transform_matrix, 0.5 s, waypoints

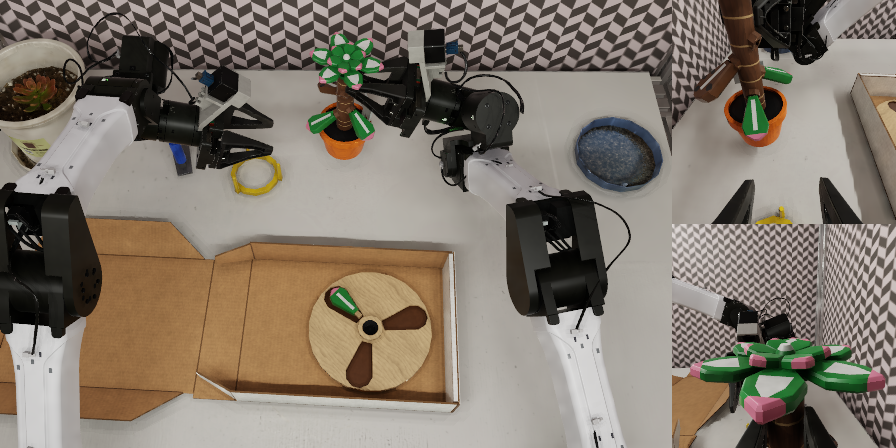R 556 -26 193, 8 96 25, 100 -8 -1, 24. L 514 104 127, 5 -95 -32, -100 -5 -1, 44. Camera -1 -5 851, 46 1 -89, 1 -100 0
right matrix: -0.006 0.997 0.078 0.556 -0.253 -0.077 0.965 -0.026 0.968 -0.014 0.252 0.193; gripper: 0.024
left matrix: 0.005 -0.999 0.051 0.514 -0.322 -0.050 -0.945 0.104 0.947 -0.012 -0.322 0.127; gripper: 0.044

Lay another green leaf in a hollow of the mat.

right matrix: -0.001 0.997 0.079 0.557 -0.252 -0.077 0.965 -0.026 0.968 -0.019 0.251 0.193; gripper: 0.012
left matrix: 0.032 -0.993 0.115 0.542 -0.180 -0.118 -0.976 0.100 0.983 0.010 -0.183 0.126; gripper: 0.045
